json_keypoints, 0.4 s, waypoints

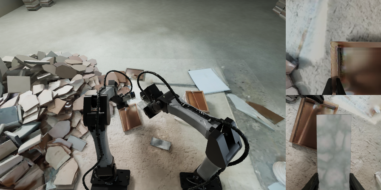R 316 32 167, 35 26 -90, 64 -77 2, 48. L 441 195 44, 22 -44 -87, -94 -34 -7, 9. Camera -101 43 824, 64 4 -77, 4 -100 -2
{"right": {"points": [274.6, 0.8, 275.3, 294.3, 58.6, 166.5, 338.0, 6.1, 168.0]}, "left": {"points": [414.8, 247.3, 148.8, 427.9, 190.0, 43.2, 454.8, 199.8, 45.1]}}

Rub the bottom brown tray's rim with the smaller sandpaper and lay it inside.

{"right": {"points": [274.6, 0.8, 274.8, 308.8, 41.1, 166.5, 323.5, 23.6, 167.0]}, "left": {"points": [402.3, 251.0, 140.8, 406.5, 203.2, 30.4, 425.4, 209.6, 30.1]}}
